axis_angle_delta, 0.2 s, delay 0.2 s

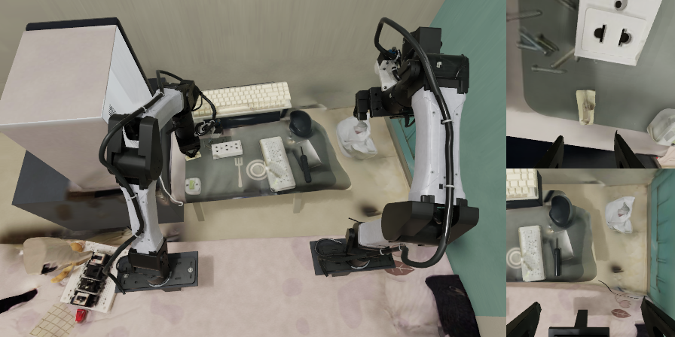R 269 -314 308, 46 1 -89, 0 -100 -1, 92. L 381 191 53, -3 5 -100, -96 -27 1, 45. Camera -199 11 869, 51 -2 -86, -8 -100 -2

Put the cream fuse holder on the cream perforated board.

left position: -0.1 0.2 -0.7; rotation: 0.38 0.90 -0.21 0.6; gripper: 4.4
